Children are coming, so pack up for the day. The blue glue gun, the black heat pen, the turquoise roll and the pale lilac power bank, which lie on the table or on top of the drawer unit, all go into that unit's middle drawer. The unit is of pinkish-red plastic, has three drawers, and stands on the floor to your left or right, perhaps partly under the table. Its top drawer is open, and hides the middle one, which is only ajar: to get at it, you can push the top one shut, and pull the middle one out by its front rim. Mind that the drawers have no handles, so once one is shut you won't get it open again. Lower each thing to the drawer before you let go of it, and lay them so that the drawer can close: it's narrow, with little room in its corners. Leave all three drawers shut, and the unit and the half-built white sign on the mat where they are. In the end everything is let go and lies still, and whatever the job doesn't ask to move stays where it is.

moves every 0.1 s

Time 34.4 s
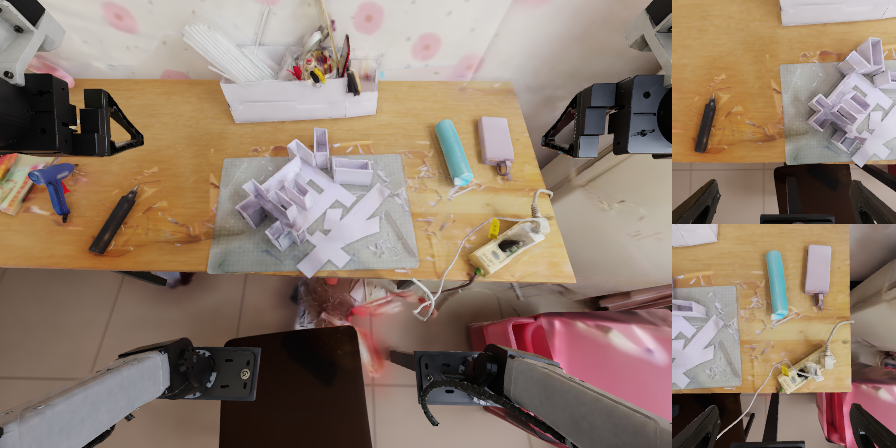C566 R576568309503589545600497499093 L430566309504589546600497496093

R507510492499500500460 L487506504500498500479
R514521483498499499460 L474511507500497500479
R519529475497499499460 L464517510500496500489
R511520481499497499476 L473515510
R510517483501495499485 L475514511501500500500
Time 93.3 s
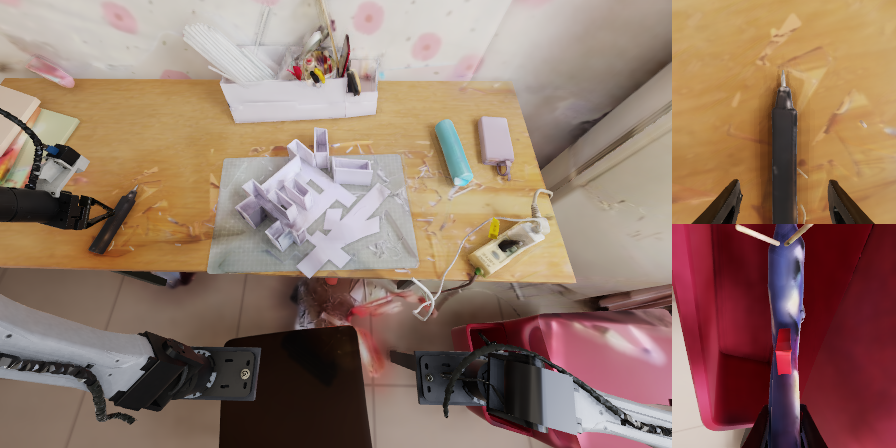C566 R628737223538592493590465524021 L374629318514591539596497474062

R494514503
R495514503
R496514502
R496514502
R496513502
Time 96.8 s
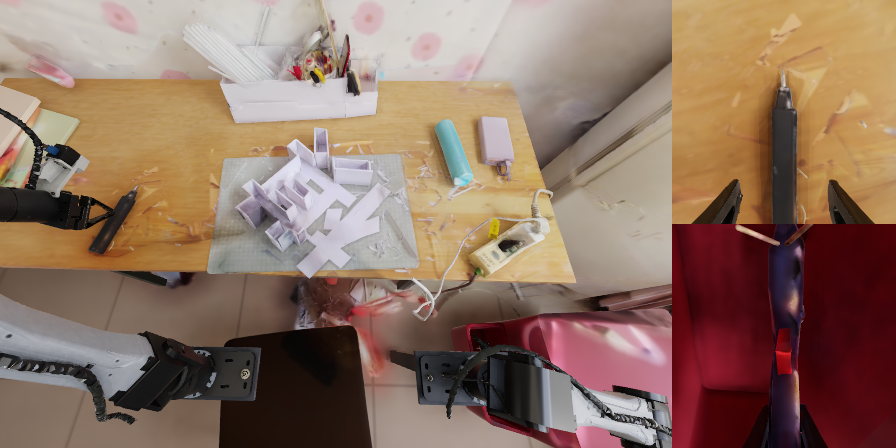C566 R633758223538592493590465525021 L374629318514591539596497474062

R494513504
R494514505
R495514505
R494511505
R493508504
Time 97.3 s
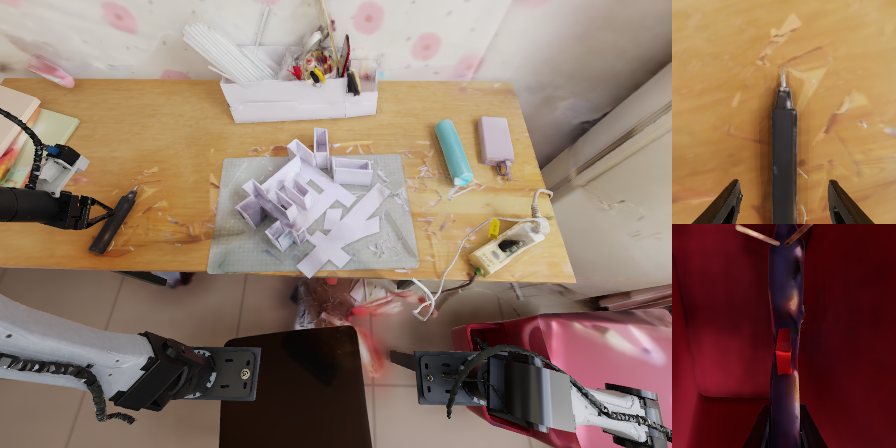C566 R634761223538592493590465525021 L374629318514591539596497474062

R493506504
R493506504
R493506504
R493506504
R494505503
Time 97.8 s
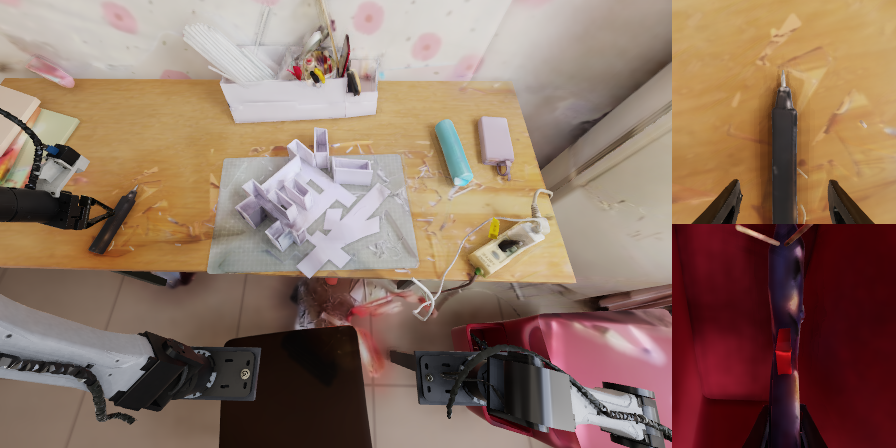C566 R633762223537593493591466524021 L374629318514591539596497474062

R497503502
R498501501
hold
R498501501
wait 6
R498500500
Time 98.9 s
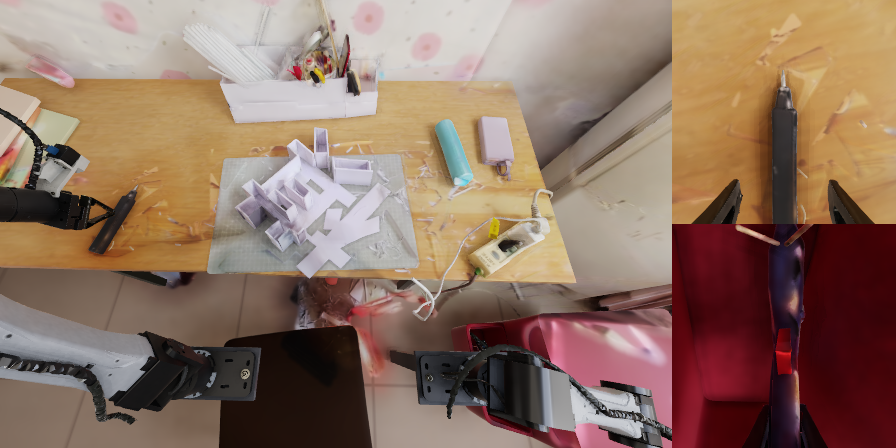C566 R633762224537593493591466523021 L374629318514591539596497474062

R498500500
hold
hold
R498500500
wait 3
R498500500500500500514
R499500500500500500513
R498500500500500500512
hold
hold
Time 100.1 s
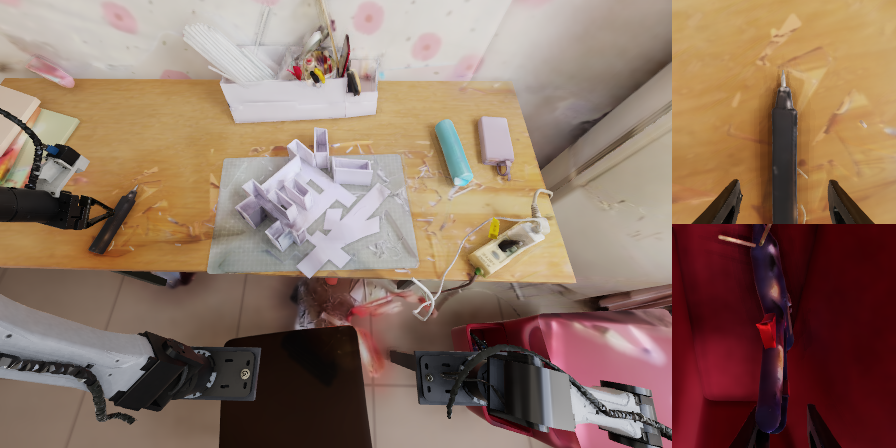C566 R633762224537592493591465524033 L374629318514591539596497474062

hold
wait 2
R500491500
R500481500
R500466500
R504456499500499501500
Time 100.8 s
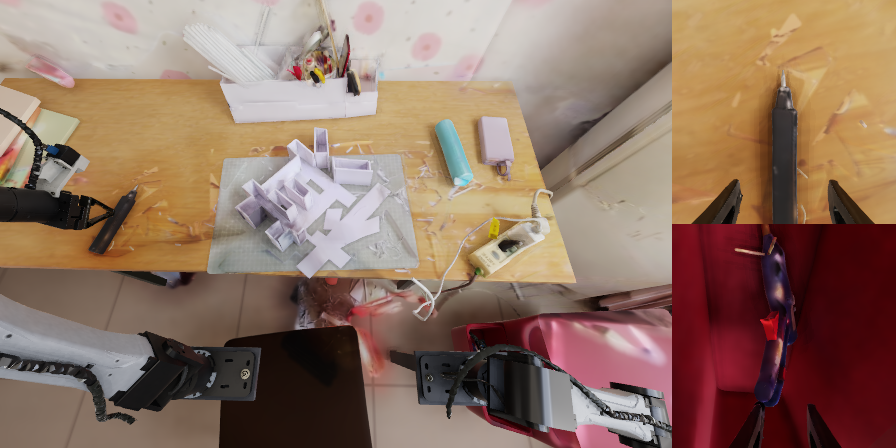C566 R628757225534594493592468523033 L374629318514591539596497474062

R509443498500500501500
R519433495499501499500
R526425493499503498500
R528423492500504498500
R520425493501507502500
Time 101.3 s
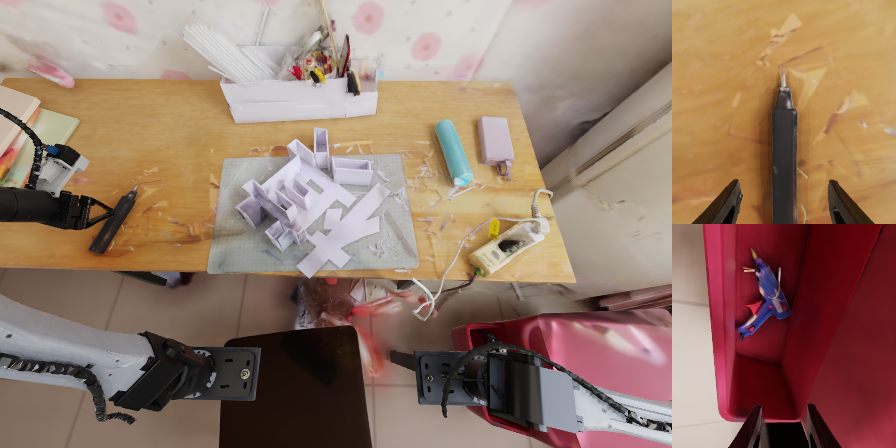C566 R626731225528596495594474524033 L374629318514591539596497474062

R511428494502509506500
R505430494503511508500
R500430495504512510500
R496431496505512512500
R492431496505513514500
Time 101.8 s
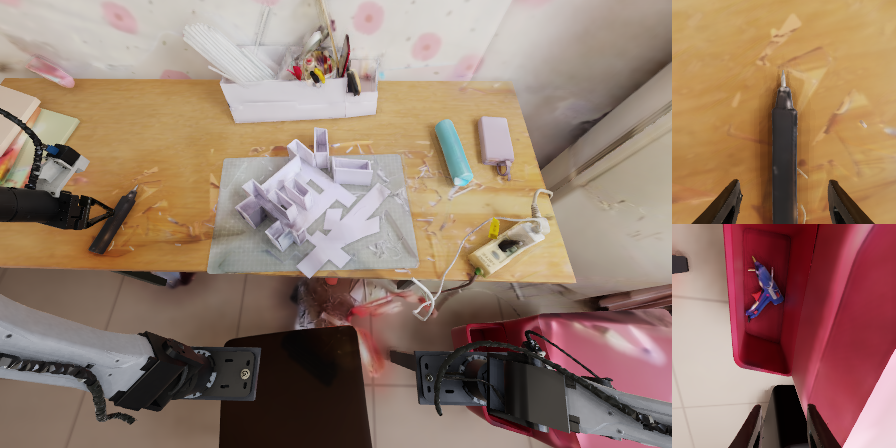C566 R628702224519598496597482516033 L374629318514591539596497474062

R492453497504511511500
R490475500503508509500
R488493502503506507500
R491497501502505505500
R501496499501505501500
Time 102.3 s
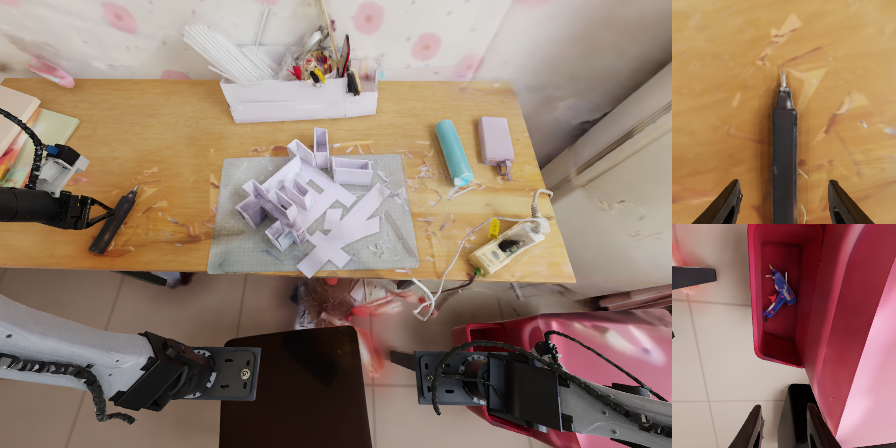C566 R624694225509600498599491511033 L374629318514591539596497474063

R506496497500504499500
R507496497500504498500
R507496498500502498500
R508496498
R508496498
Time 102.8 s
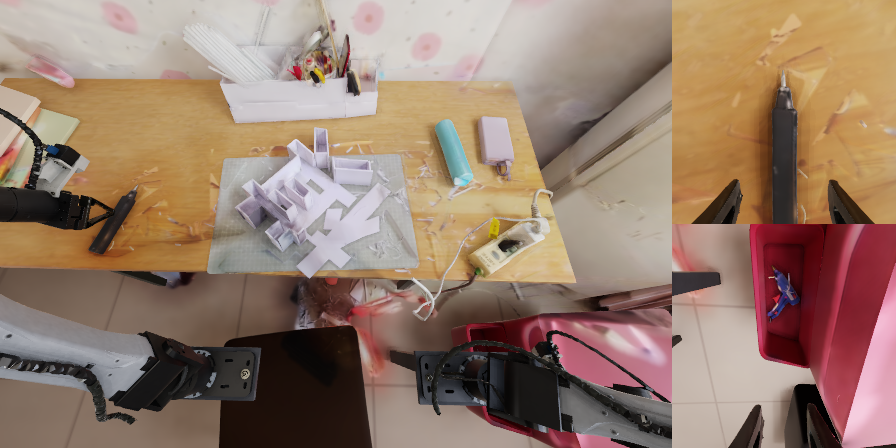C566 R623694224508600499599492507033 L374629318514591539596497474063

R507497499
R504498499
hold
hold
hold
R499478510500499500540
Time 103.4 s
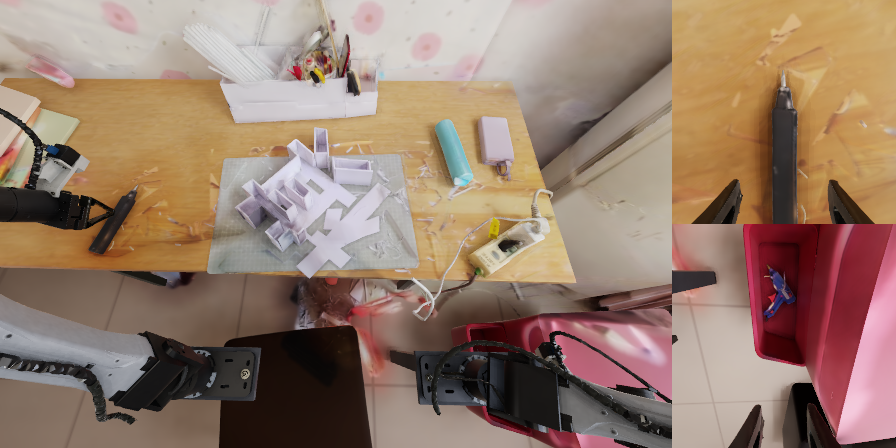C566 R625693224509600499599491507042 L374629318514591539596497474063

R497456519500498501540
R496437526500498502530
R489435531500498505510
R479439531500499509506
R471443530500500512500
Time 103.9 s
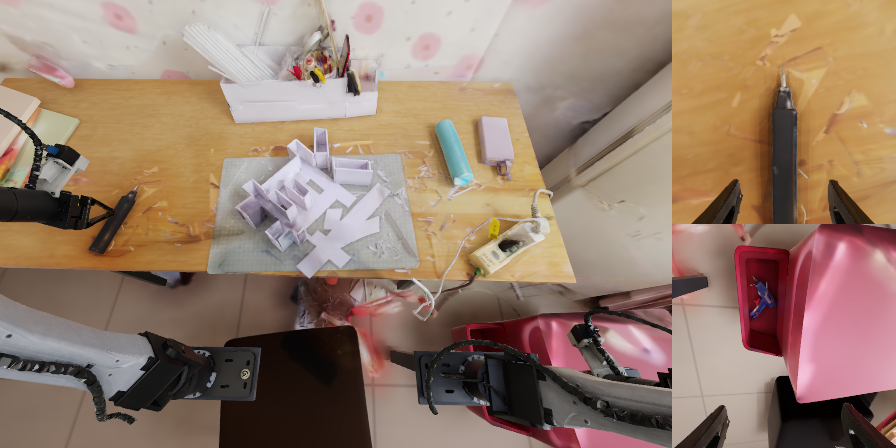C566 R629666234516599499598484512082 L374629318514591539596497474063

R468443529499501513500
R472441527498501512500
R475439526498501512500
R475439525498501512500
R472443529498501512500
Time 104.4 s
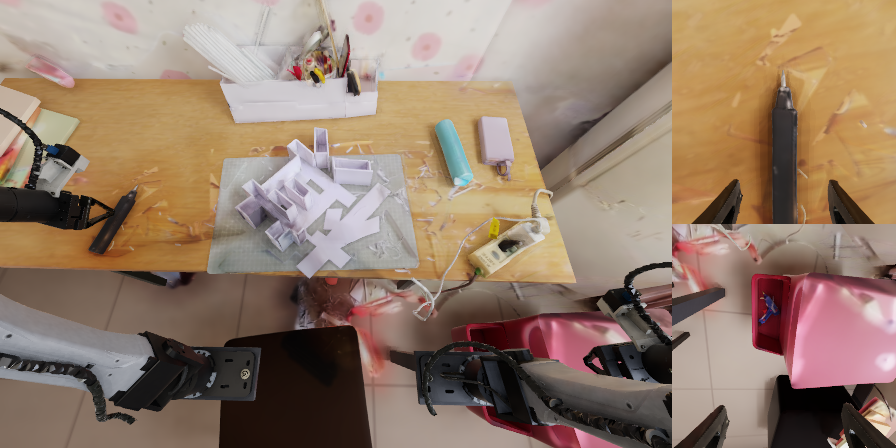C566 R626640247512599502598488515082 L374629318514591539596497474063

R469445533498501512500
R465451539499501511500
R465455543500502510500
R466467541502504509500
R469477539503505508500
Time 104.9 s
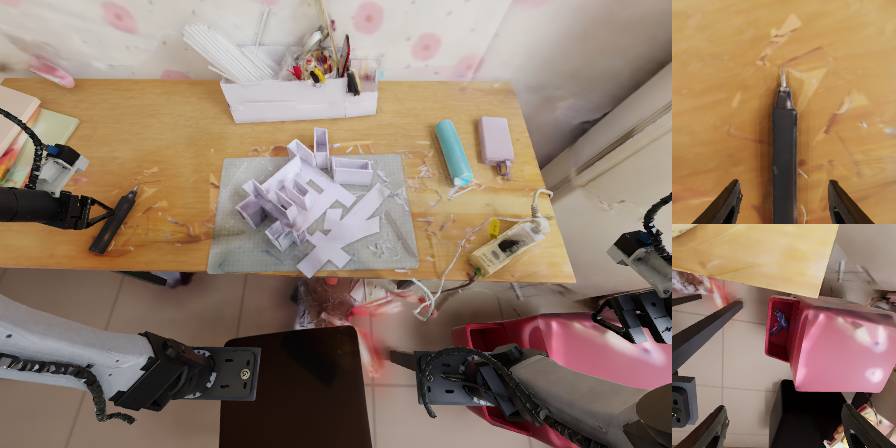C566 R616621265505600504598494519082 L374629318514591539596497474063

R472484536503506507500
R481489527502505505500
R483490530503505503500
R484493534504504503500
R480494542506503502500
